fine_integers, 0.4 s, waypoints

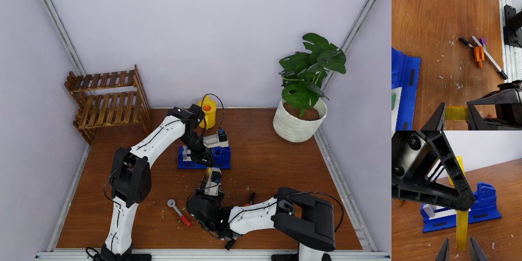R 274 8 120, 98 0 -21, -5 -98 -22, 25. L 318 -6 158, -28 -58 -76, -94 -1 35, 27. Camera -108 43 882, 63 1 -78, 0 -100 -1
27396,787,11999,-23259,2611,-18798,2457,31793,-619,15771,18418,-16229,2481,2733

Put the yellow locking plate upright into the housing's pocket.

23867,-582,12742,-25266,-200,-17766,2504,34015,-1101,15642,18212,-16349,3456,80
